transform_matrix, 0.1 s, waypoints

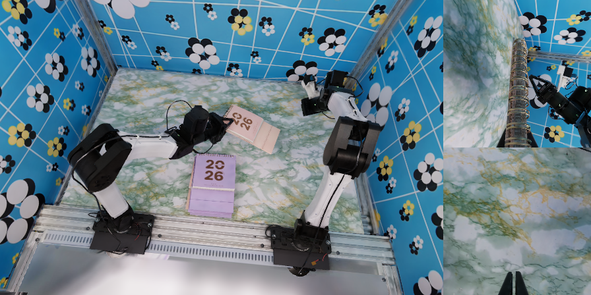R 512 -331 104, 50 21 -84, 37 -93 0, 3. L 361 -28 162, 66 -67 -35, 26 -24 94, 14. Camera -160 -27 883, 50 2 -87, 9 -100 3
right matrix: 0.779 0.373 0.504 0.512 0.311 -0.928 0.207 -0.331 0.545 -0.004 -0.838 0.104; gripper: 0.003
left matrix: 0.710 0.255 0.657 0.361 0.705 -0.243 -0.667 -0.028 -0.011 0.936 -0.352 0.162; gripper: 0.014

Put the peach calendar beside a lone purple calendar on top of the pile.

right matrix: 0.782 0.375 0.498 0.511 0.315 -0.927 0.204 -0.331 0.538 -0.003 -0.843 0.103
left matrix: 0.925 0.167 0.341 0.310 0.376 -0.282 -0.882 -0.016 -0.051 0.945 -0.324 0.154; gripper: 0.000
